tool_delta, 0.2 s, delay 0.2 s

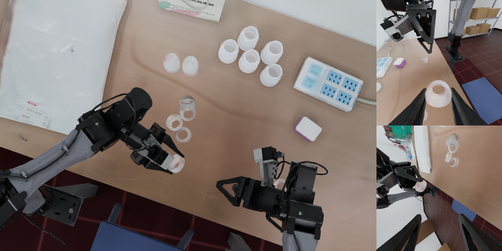R 97 1217 -39, -77 59 26, 57 81 -15, 71. L -35 1227 18, 76 38 -53, -59 5 -81, 44. Camera 1412, 0 100 9, 100 0 0

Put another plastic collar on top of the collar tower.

R489424522547506505501 L562511493514545495488
